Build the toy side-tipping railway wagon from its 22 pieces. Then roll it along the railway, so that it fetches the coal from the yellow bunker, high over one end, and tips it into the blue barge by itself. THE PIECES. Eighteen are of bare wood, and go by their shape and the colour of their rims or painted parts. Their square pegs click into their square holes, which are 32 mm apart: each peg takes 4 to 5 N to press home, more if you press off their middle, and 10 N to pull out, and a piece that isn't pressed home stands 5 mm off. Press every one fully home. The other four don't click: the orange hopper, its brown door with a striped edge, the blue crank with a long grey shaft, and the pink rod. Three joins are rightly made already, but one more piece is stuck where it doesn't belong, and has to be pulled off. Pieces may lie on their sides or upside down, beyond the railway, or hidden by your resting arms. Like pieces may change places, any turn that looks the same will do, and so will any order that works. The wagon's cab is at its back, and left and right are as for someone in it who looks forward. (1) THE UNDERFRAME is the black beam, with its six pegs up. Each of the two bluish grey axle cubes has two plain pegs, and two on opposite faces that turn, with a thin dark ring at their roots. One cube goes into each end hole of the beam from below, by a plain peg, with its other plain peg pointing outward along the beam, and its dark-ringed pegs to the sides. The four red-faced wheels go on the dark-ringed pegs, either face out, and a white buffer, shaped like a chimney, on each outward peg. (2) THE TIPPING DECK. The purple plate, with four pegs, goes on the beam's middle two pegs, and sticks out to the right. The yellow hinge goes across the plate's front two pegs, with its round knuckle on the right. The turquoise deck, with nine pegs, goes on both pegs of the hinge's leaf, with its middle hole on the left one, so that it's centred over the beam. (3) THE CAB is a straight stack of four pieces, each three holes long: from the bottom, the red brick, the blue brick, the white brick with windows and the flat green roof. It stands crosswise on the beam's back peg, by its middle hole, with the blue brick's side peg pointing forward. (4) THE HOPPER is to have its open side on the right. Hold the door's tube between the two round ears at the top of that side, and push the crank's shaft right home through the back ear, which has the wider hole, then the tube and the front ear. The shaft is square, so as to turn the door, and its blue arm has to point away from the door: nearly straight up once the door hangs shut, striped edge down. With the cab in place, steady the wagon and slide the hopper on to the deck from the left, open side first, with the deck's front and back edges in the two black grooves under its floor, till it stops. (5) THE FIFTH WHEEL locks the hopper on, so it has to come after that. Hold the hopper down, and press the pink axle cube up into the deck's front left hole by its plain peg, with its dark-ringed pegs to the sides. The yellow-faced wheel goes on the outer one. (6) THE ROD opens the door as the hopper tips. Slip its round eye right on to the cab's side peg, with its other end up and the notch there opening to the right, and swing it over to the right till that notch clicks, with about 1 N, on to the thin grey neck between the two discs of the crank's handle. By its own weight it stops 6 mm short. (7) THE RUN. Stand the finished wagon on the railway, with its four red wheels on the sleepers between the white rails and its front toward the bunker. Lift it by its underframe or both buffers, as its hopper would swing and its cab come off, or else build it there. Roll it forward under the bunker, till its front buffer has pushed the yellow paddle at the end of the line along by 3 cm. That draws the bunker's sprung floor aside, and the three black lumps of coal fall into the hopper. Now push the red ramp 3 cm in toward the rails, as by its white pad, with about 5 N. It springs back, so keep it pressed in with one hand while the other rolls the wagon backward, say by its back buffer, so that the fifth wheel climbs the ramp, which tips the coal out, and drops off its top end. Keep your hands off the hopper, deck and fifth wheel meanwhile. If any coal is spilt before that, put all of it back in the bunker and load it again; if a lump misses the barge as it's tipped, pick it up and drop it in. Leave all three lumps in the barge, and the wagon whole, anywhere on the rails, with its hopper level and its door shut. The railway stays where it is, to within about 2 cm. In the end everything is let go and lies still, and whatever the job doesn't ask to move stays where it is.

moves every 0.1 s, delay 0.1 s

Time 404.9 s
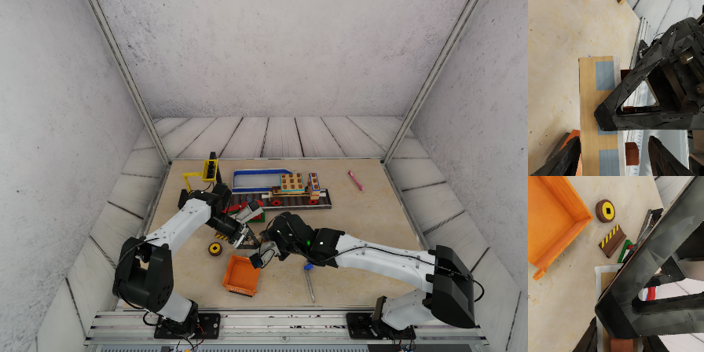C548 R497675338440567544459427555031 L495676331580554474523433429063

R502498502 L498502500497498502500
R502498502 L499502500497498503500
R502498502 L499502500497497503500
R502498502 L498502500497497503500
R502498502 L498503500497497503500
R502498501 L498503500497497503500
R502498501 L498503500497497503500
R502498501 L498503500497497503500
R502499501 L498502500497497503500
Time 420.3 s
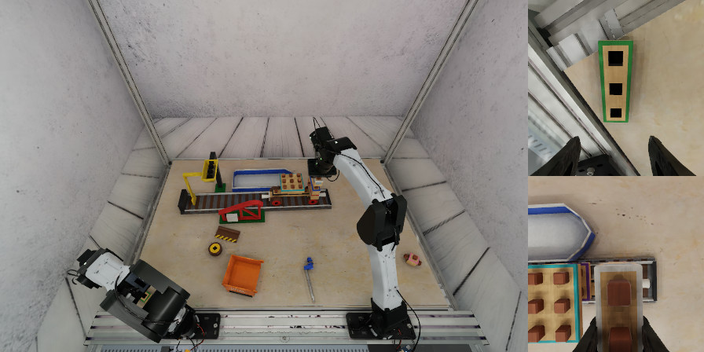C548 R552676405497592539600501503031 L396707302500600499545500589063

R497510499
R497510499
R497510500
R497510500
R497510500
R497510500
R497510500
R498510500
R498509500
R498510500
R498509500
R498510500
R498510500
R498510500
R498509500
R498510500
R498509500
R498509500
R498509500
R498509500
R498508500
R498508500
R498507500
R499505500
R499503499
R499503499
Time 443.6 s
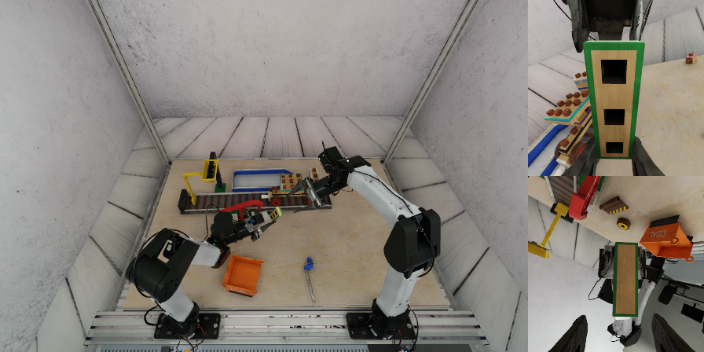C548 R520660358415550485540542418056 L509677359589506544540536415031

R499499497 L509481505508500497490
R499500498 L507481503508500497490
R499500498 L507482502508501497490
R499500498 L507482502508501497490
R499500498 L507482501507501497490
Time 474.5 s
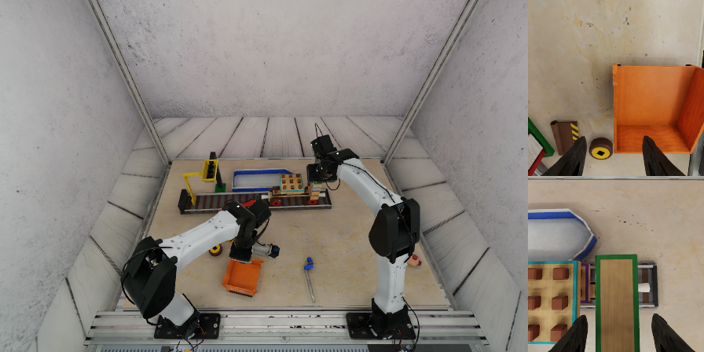C548 R552677402497587549600501505056 L482696330499600500478500402052

R498472501505501502500
R499469499505501502500
R499472501506501502500
R498477503506501502500
R497483505506501502500
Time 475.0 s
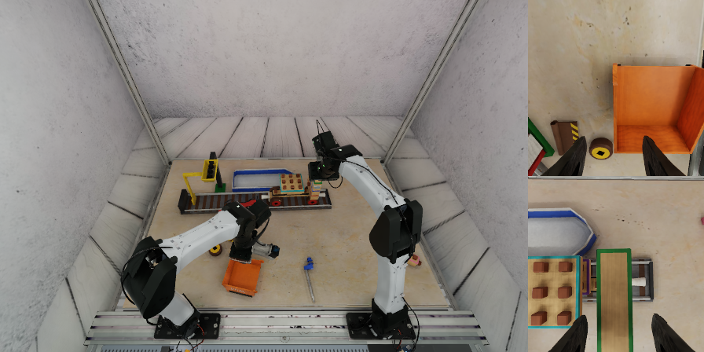C548 R553673400497588548600500505056 L482696330499600500478500402052

R496485507507501502500
R496486509507500502500
R495486509507500502500
R495486509507501502500
R496485509507501503500
R495485510508501503500
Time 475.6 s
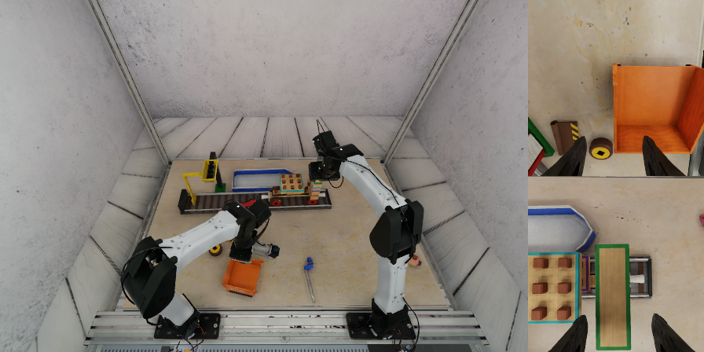C548 R553673399498588547600500505056 L482696330499600500478500402052

R495485510508501503500
R495485510508501503500
R495485510508501503500
R495485510508501503500
R495485510508500502500
R495486510507500502500
R496488508506501502500
R497491507505501502500
R498492507505501501500
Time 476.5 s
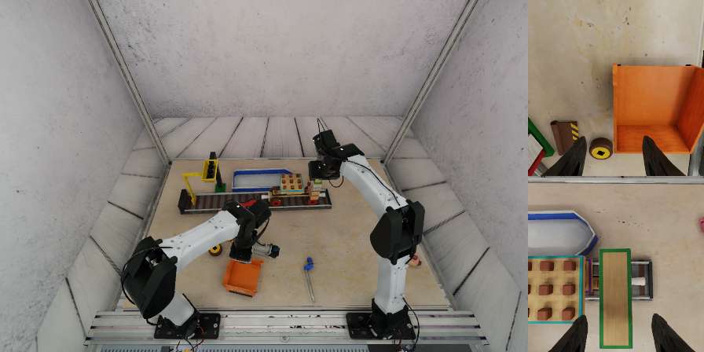C548 R553671400497587549600501506056 L482696330499600500478500402052

R497492507505501501500
R498492507505501501500
R498492506504501501500
R498492506504501501500
R498492506504501501500
R499492506504501501500
R499492506504501501500
R499493506504501501500
R499494506504501501500
R499494506504501501500
R499494505504501501500
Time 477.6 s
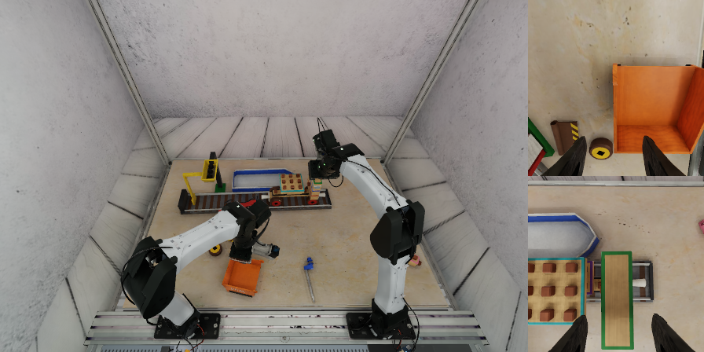C548 R552670401496587550600501506056 L482696330499600500478500402052

R499494505503501501500
R499495504503501501500
R499495504503501501500
R499495504503501501500
R499491502503501501500 L500500500500500500477
R499487500503501501500 L500500500500500500477
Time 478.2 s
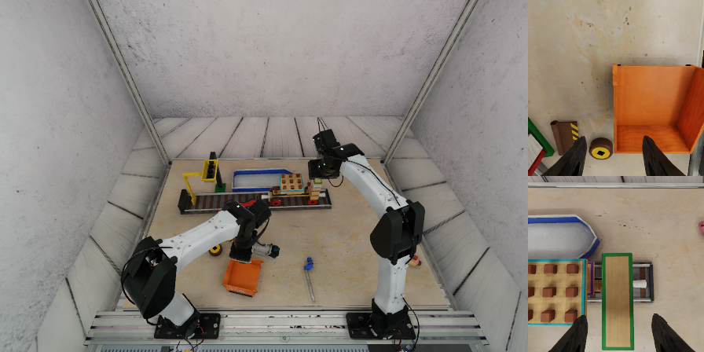C548 R552670401496586550600501506056 L482696330499600500478500402047

R497476489503500502500 L500500500500500500487
R496465479502499503500
R494463460499498504500
R492466448496497505500
R490490436488496504500
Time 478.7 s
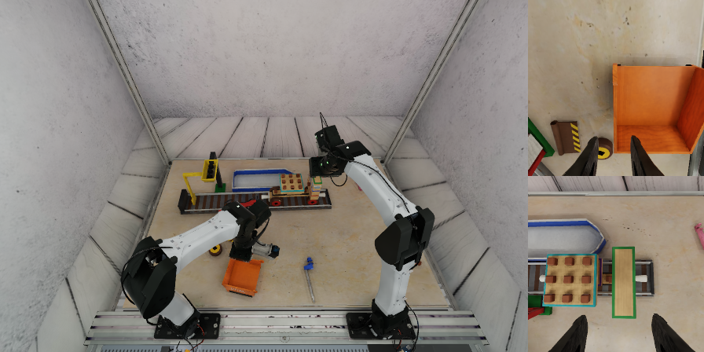C548 R550659395492584554600504507056 L482696330499600500478500402030

R488517430481495502500
R489544426473495499500
R490557424469495498500
R494556422469496497500
R498550420471497497500
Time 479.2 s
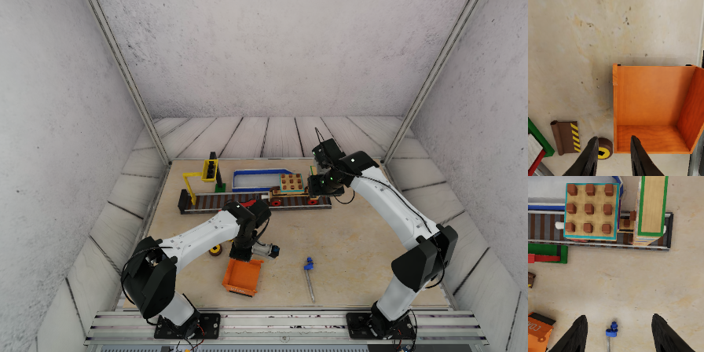C548 R545663368487593534599509514056 L482696330499600500478500402030

R500547425472498496500
R501548432473499495500
R498558449473500492500
R496568461473500490500
R494573474474501489500
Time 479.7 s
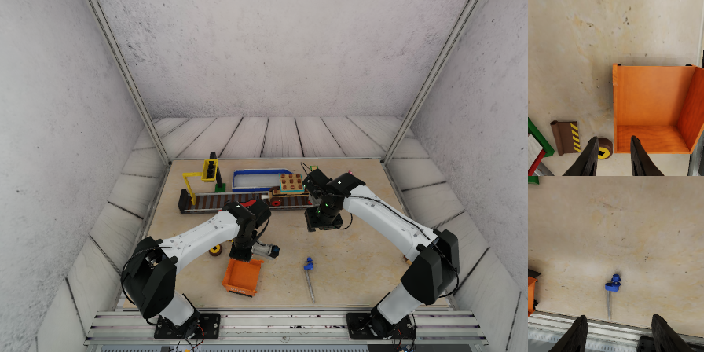C548 R544680343492600504598508516056 L482696330499600500478500402030

R495579480475501488500
R497565484481501490500
R499549485485501492500
R501528488491501495500
R502517491493501497500
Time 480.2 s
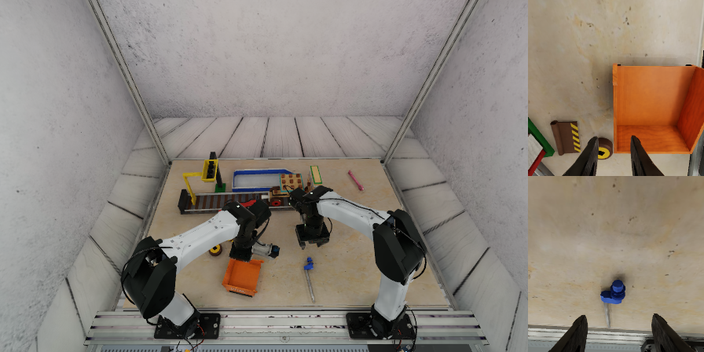C548 R541702339502599483599501515056 L482696330499600500478500402030

R505513490493501496500
R506513489493501496500
R507513488493501496500
R507513488492501496500
R507513488492501496500
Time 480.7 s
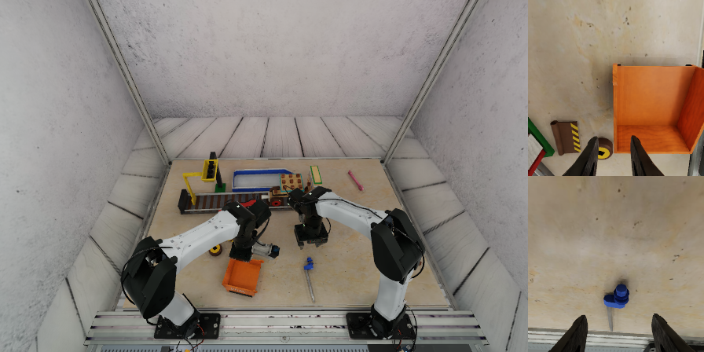C548 R540702340501599484599502514056 L482696330499600500478500402030

R507512488492501495500
R507512488493501495500
R508512488493500495500
R508512489493500495500
R508512489493500495500
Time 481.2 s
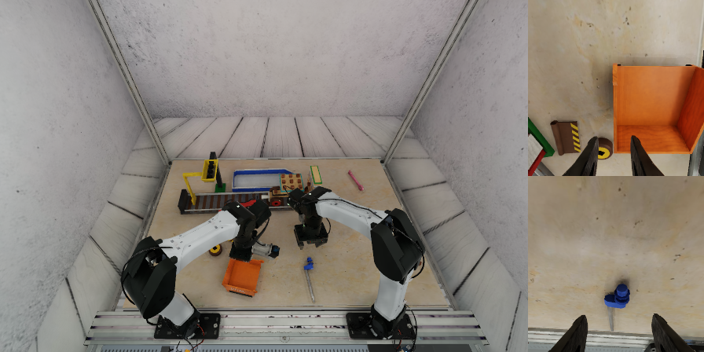C548 R540703339500599484599502514056 L482696330499600500478500402030

R508512489493500495500
R508512489493500495500
R508512489492500495500
R507511489493500496500
R506508490494500497500
R505504492496500498500
R505503493496500498500
R504503493496500498500
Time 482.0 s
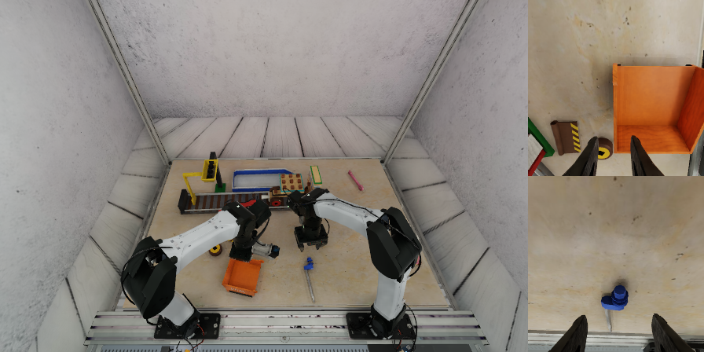C548 R540705338503598481599500514056 L482696330499600500478500402030

R504503493496500498500
R504503493496500498500
R505503493496500498500
R504503493496500498500
R504503494496500498500
R504503494497500498500
R504503495497500498500
R504503495497500498500
R504503495497500498500
R503511494497500498484 L500509500
R503518492497500498484 L500517500
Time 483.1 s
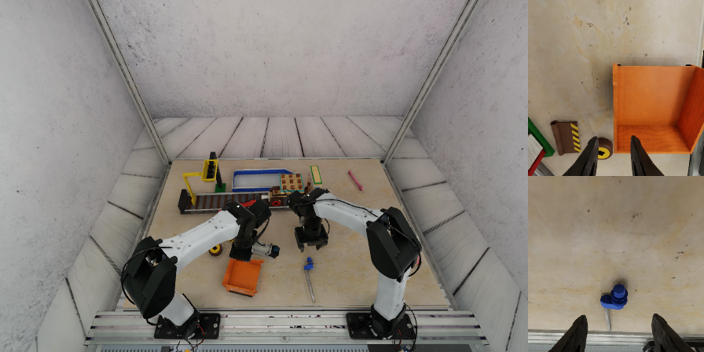C548 R541705338503598480599500514053 L482696330500600500478500402030

R503521493497500499490 L500520500
R499520497 L500521499
R497516501 L501519500
R496514502 L500519500
R496513501 L500519499
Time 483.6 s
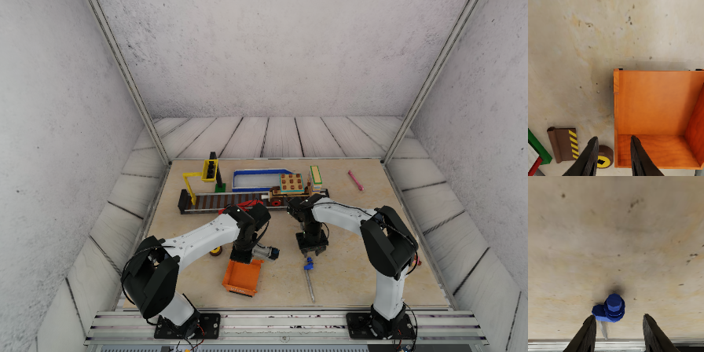C548 R542711335505597476599498514041 L482700330501600501478501402030

R497510501 L500516499
R497510500 L499516499
R497510500 L499517498
R497511499 L499518497
R498509499 L498515497
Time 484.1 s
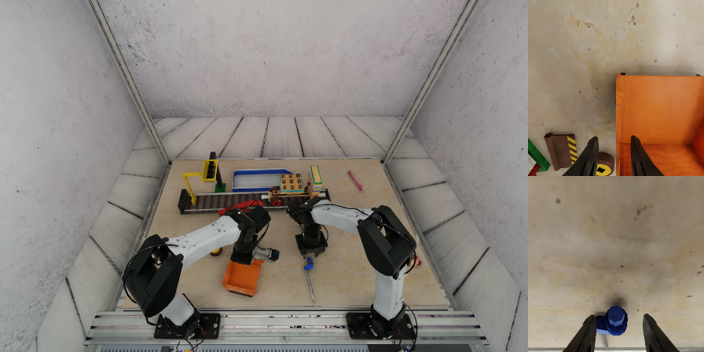C548 R542714335505597477599499514041 L483703330501600502478502402030

R498506500 L499512498
R498503500 L499509498
R498503500 L498509497
R498503500 L497509496
R499502500 L497509496
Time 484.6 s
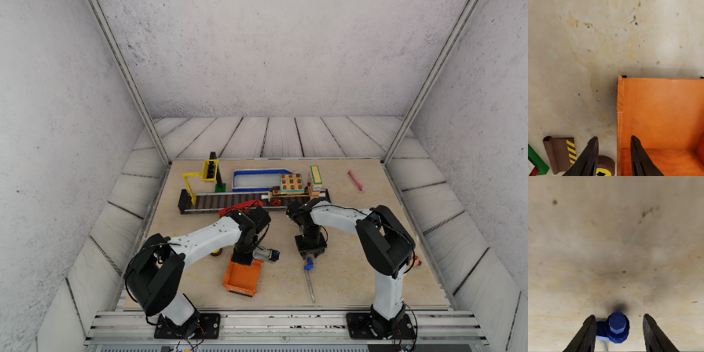C548 R542716335504597477599499514041 L483705330501600502478502402030

R499502499 L497509496
R499502499 L497509496
R499502499 L497509496
R499502499 L498508497
R499502499 L499505498
R499503499
R499502500
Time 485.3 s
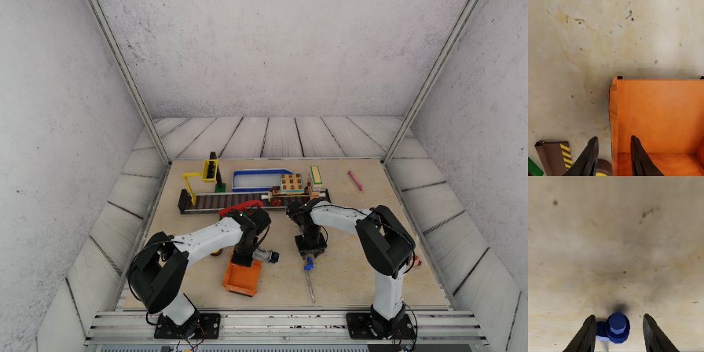C548 R542716335504597477599499514041 L482707330500600500478500402030

R499502500
hold
hold
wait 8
R500500500500500500460 L500500500500500500470
R499501500500500500460 L500500500500500500470
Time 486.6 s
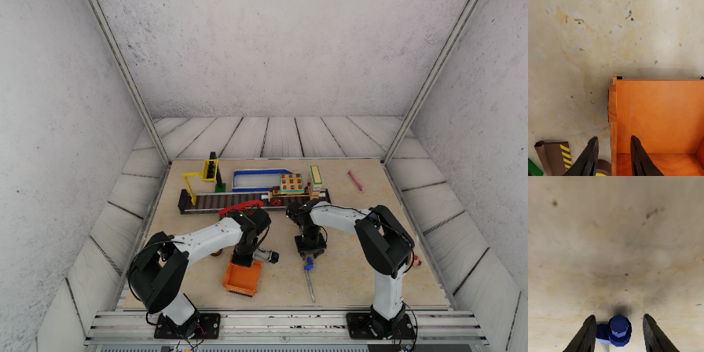C548 R541716335504597477599499514031 L482707329500600500478500402020

R500501500500500500482 L500500500500500500489
R500500500500500500488
R500500500500500500488
R500500500500500500488
R500497500 L500496500
R500494500 L500493500
R500485500 L500484500
R500477500 L500476500
R502469501502506500490 L500470500500494500497
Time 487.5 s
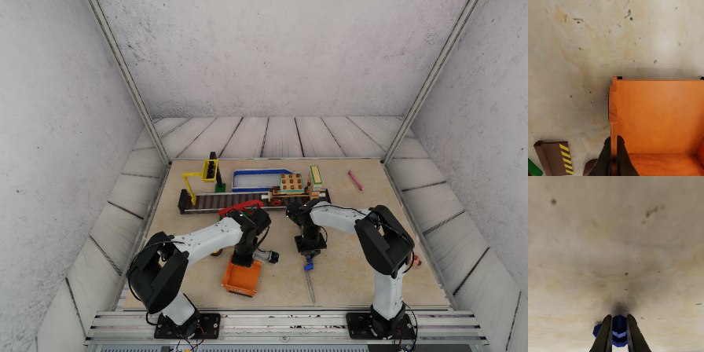C548 R542716335504597476599499514014 L482706329499600500478499402004

R504464501503511501490 L500468499501489499497
R509463500505522502490 L499474496501478499497
R513464500506531503490 L498480494501469499497
R518470499506540503490 L499485493501460499497
R522477496505545502490 L500488495502454498497
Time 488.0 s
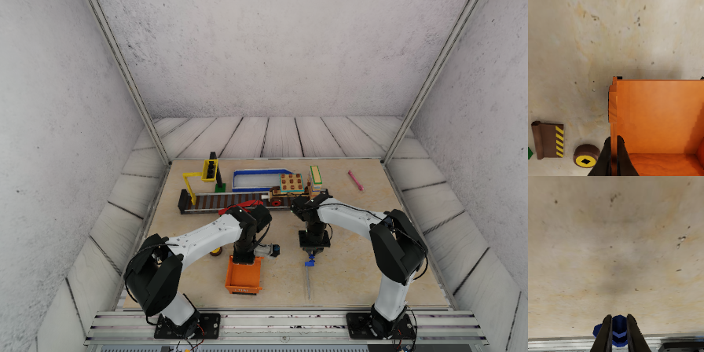C548 R543707334499598480600500494014 L482701328498600499499499400004

R519484497504548503490 L500490495502451498497
R516489500504550504490 L499492494502449498497
R513495504503551504490 L498495493501448499497
R511501507502551503490 L498496493501448499497
R508506510501551503490 L499496494501447498497
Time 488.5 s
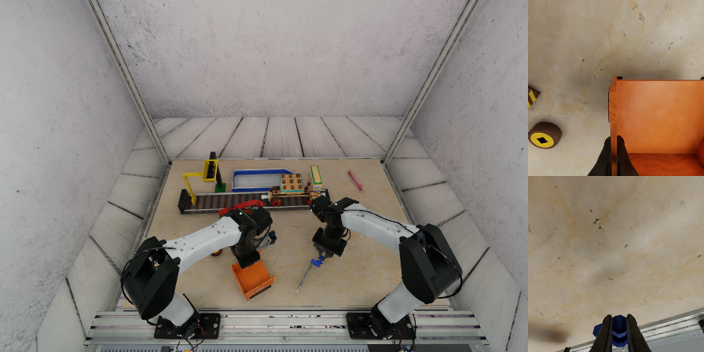C548 R551704331488598485580500439014 L482701326498600498553500415004

R508510512500551503490 L499496494502447498497
R507509512500548504490 L500495495503447498497
R506508513501546504490 L502495496503447497497
R504503512502536504490 L502495497503450497497
R502500512503528504490 L502495498503452497497
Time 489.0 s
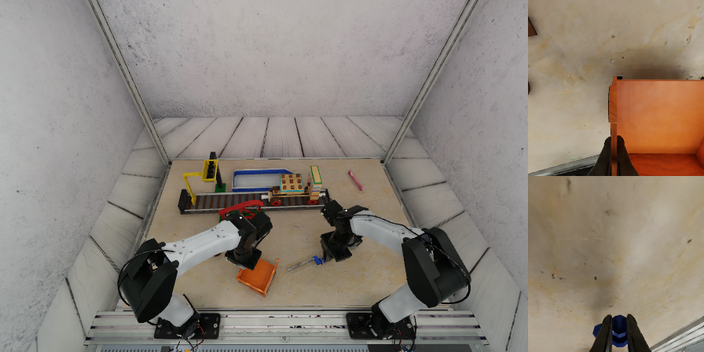C548 R555711332481598489533496406014 L481702323497600497593502462004

R500496512504518503490 L502495498503462497497
R499494510504511502490 L503494499503470497497
R499492508504506502490 L503493501503481497497
R500492506504503502490 L503492502503489497497
R500492506504502502490 L503492502503494497497
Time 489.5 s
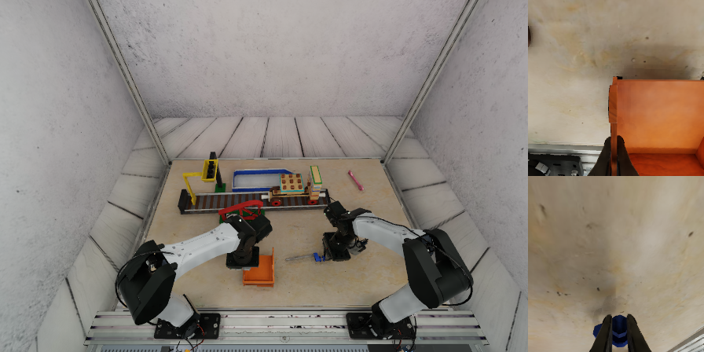C548 R555713333478597493515496401014 L481703322497600497600503501004

R501492505504501501490 L503492502502497497497
R501493505504501501490 L502493502502498497497
R501493505504501501490 L502492502502499497497
R501493505504501501490 L502492502503499497497
R501493505503501501490 L502492502503500497497
R501493505503501501490 L502492502503500497497
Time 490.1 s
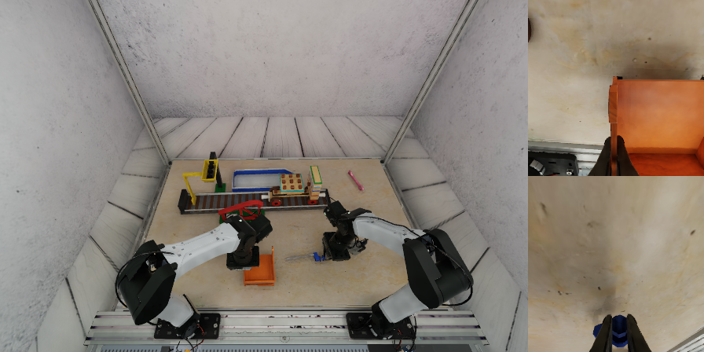C548 R555712333478597493515496401014 L481703322497600497600503505004

R501493504503501501490 L502493502503500497497
R501494504503501501490 L502493502502500497497
R501494504503501501490 L502493502502500497497
R501495504 L502492503502500497497
R501495504 L502492503503500498497
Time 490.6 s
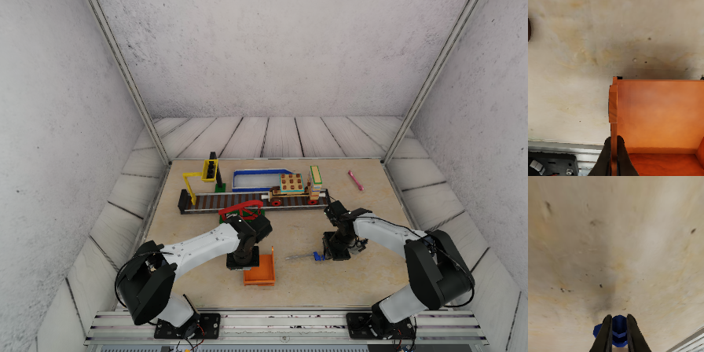C548 R555712334477597494515497401014 L481703322498600497600502505004

R501495504 L502492503503500498497
R501495504 L502493503503500497497
R501495504 L502492503503500497497
R501495503 L502493503502500498497
R501496503 L502492503502500498497
R501497502 L502492503502500498497
R501499501 L502492503502500498497
L502492503503500498497
L502492503503500498497
L502492503502500498497
L502493503502500498497
R500504501 L502497503503500498497
R500507501501501500490 L502501502503500498497
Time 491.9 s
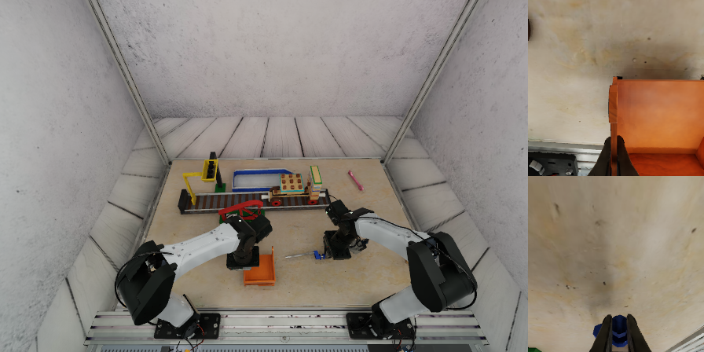C548 R555711334477597496514499401014 L481703322498600497600502505004

R499510500 L502504502503500498497
R499510501 L501506502503500498497
R499510501501501499490 L502506503503500498497
R499511501 L503506504503500498497
R499512500 L503506504503500499497
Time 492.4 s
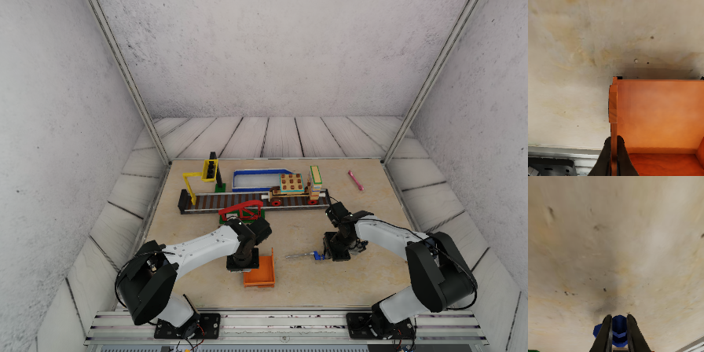C548 R555713335476597498512501401014 L481706321498600498600502504004

R499510500 L503504503
R499508500 L502503503
R500507499 L501502503
R500507498 L500501503
R500507498 L499501502
